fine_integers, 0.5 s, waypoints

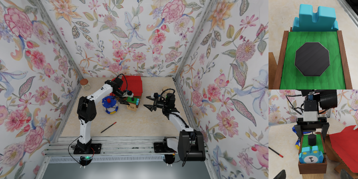R 290 -152 217, 35 93 -13, 94 -35 -1, 75. L 334 -20 151, -25 -74 -63, -94 33 -1, 66. Camera -121 -50 881, 63 -1 -78, -2 -100 0
28966,-15201,21676,-15807,-10914,-13807,7519,33368,-2040,15121,13506,-19052,6530,6581

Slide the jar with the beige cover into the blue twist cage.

28566,-15195,22076,-15539,-11069,-13677,7524,33348,-1976,15073,13407,-19128,6499,5462
